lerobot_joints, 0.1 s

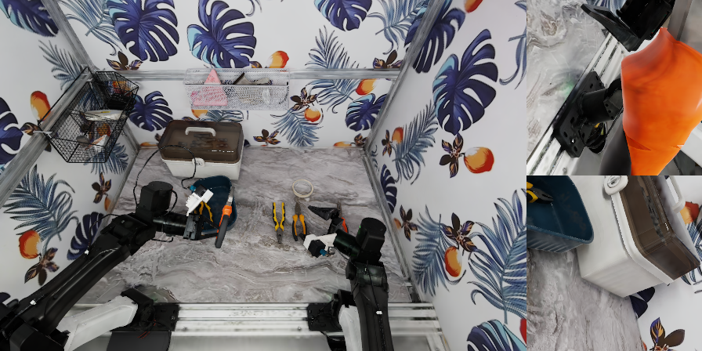R joints -11 33 21 -10 -62 -75, 220 -198 218, 61 78 -17, 53 -24 82, 92. L joints -26 60 49 -27 61 -31, 171 56 262, -4 -95 -30, -42 -26 87, 14. Camera -119 -64 882, 62 0 -79, 0 -100 0
{"right_j1.pos": -10.9, "right_j2.pos": 32.6, "right_j3.pos": 21.4, "right_j4.pos": -9.5, "right_j5.pos": -61.9, "right_j6.pos": -75.2, "right_grip.pos": 99, "left_j1.pos": -25.8, "left_j2.pos": 60.4, "left_j3.pos": 48.9, "left_j4.pos": -27.3, "left_j5.pos": 61.0, "left_j6.pos": -30.6, "left_grip.pos": 15}

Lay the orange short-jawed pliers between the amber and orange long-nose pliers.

{"right_j1.pos": -6.9, "right_j2.pos": 34.1, "right_j3.pos": 17.1, "right_j4.pos": 8.2, "right_j5.pos": -64.3, "right_j6.pos": -76.5, "right_grip.pos": 100, "left_j1.pos": -26.5, "left_j2.pos": 61.5, "left_j3.pos": 47.4, "left_j4.pos": -22.4, "left_j5.pos": 66.4, "left_j6.pos": -30.8, "left_grip.pos": 0}
